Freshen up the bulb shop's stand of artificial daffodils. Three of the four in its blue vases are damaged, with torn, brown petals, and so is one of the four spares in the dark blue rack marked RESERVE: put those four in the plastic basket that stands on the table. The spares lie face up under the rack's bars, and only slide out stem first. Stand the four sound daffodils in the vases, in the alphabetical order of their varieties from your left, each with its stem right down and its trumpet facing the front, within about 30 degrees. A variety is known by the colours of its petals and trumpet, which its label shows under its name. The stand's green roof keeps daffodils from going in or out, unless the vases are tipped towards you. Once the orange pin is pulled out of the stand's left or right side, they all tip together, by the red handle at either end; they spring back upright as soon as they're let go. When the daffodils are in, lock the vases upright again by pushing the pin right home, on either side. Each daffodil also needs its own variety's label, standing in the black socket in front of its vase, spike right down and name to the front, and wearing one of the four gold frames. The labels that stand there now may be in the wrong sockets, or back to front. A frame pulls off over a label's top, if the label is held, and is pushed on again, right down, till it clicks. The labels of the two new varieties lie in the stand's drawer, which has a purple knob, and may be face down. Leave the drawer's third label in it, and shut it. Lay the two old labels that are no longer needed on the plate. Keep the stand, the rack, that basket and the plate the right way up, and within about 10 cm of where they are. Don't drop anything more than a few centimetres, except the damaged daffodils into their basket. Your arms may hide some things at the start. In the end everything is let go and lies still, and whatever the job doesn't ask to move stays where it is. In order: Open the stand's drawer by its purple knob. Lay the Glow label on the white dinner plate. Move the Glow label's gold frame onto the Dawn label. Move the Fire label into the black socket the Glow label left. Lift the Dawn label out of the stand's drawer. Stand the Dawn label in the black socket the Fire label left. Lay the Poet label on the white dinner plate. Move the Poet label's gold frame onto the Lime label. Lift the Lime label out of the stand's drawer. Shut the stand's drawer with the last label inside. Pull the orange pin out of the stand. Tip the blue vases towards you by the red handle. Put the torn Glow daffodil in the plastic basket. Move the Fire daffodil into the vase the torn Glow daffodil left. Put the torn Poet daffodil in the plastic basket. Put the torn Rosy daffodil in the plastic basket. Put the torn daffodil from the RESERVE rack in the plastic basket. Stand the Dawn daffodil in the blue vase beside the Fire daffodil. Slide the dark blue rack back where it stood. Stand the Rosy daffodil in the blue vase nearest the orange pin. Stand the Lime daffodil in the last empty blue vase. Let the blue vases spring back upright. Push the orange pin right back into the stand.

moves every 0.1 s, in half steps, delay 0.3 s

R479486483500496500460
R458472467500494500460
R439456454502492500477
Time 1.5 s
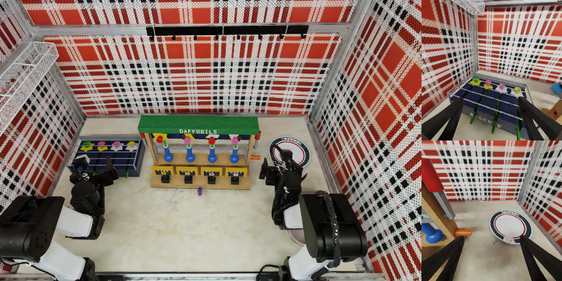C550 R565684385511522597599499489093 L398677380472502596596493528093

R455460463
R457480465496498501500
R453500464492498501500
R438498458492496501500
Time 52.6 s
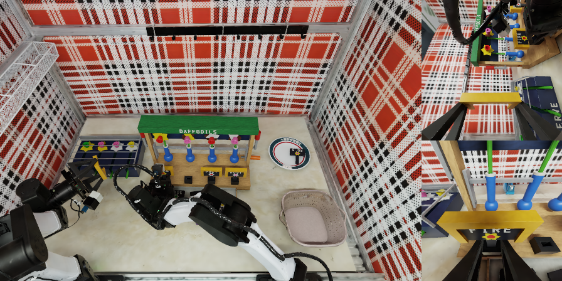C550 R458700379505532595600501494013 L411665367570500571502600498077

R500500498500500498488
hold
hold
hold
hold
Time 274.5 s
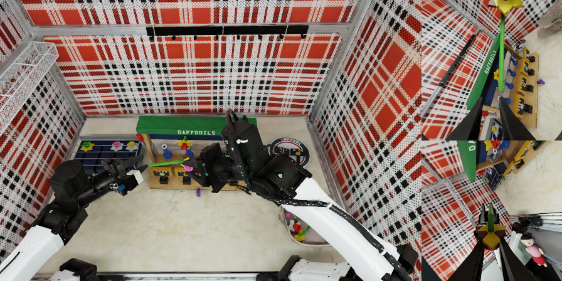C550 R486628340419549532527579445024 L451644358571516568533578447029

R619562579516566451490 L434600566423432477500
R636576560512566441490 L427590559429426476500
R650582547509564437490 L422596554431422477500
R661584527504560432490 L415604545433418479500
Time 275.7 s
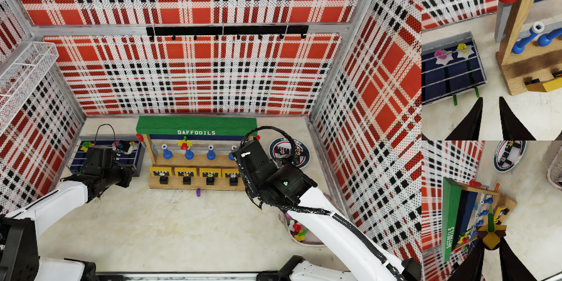C550 R537654352508574567539559430024 L423694378513577562598501478029

R653550398463514415490 L481506493496486503500
R647546389455508416490 L485506495497490505500
R642544382449504419490 L485506495497494505500
R604524411461502440490 L487506494497496505500
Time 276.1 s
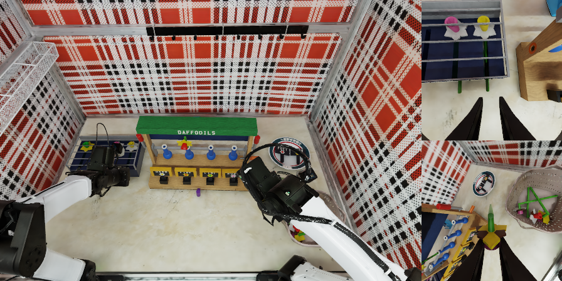C550 R556663341539573555548535420024 L419698378504582558600498495029

R569506443474502458490 L491504495
R542494470485500472490 L495504497
R531494480490500477490
R527496481490500479490
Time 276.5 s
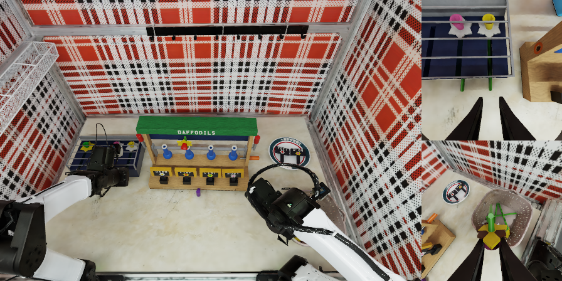C550 R570669329558570543553508415023 L417698377501582557600500498029

R527496483490500479490
R522498484491500483490
R514498489494500489490
R509500494497500494490
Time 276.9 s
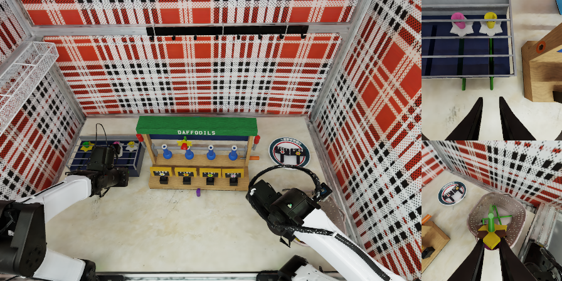C550 R572668327561567541553504415023 L417698377501582557600500498029

R504500497
hold
hold
hold
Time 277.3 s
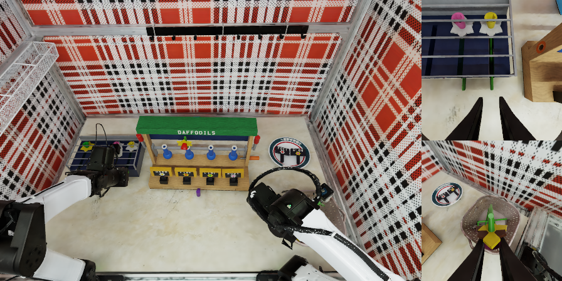C550 R574668326565565540553499415023 L417698377501582557600500498029

hold
R498500500500500502521
R498500500500500502521
R498500500500500502518
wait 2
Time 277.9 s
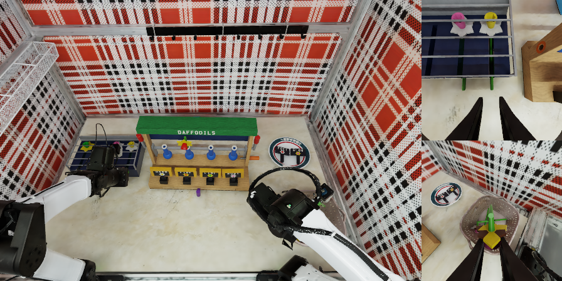C550 R574668326565565540553499415043 L417698377501582557600500498029

hold
hold
hold
hold
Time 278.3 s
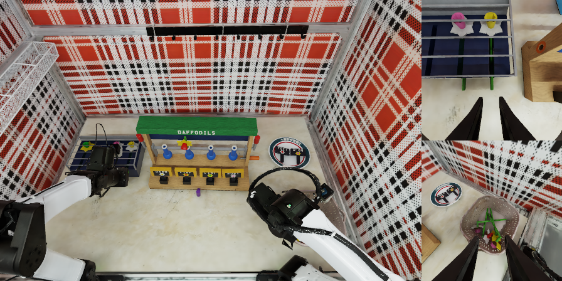C550 R574668326565565540553499415043 L417698377501582557600500498029

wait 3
L500520510
L501534520498498500500
L502538524
L503530528
L504514532508498499500
L504508532510498498500
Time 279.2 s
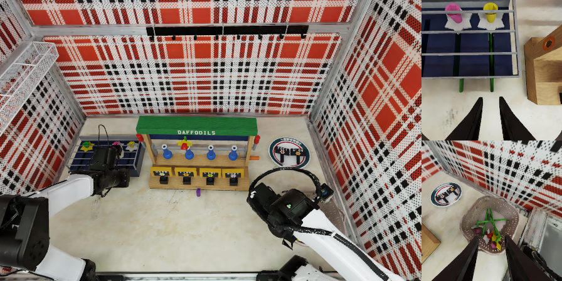C550 R574668326565565540553499415043 L417705378500585553600501498029

L503504528508498499500
L502500526508498499500
L502500526508498499500
L501500528508498499500
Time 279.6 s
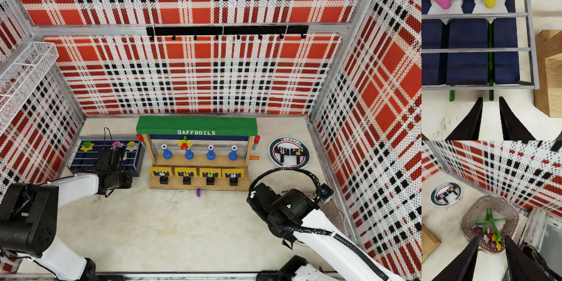C550 R574668326565565539553499415043 L417709380500585553600501498029

L501500528508498499500
L501494526508498499500
L502488524510498498500
L502484524510498498500
